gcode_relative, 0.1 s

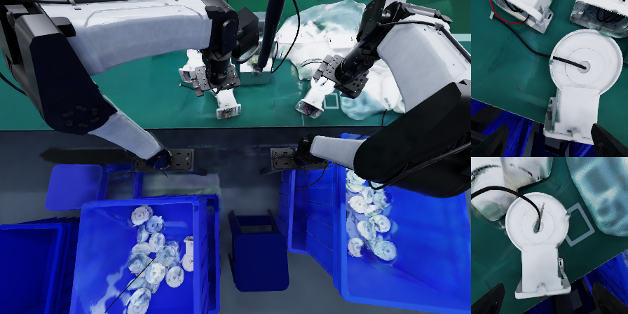R 225 -330 506, 21 -16 -97, -56 -83 2, 91. L 217 55 503, 15 17 -97, 32 -94 -11, 86. Camera -90 -5 961, 17 -1 -98, -1 -100 1

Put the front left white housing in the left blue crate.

T1 G91 G1 X0.4 Y0.2 Z-0.5 A-0.1 B-0.1 C0.3 S89.6
T2 G91 G1 X0.6 Y-2.0 Z-3.5 A0.0 B0.0 C-0.8 S86.2
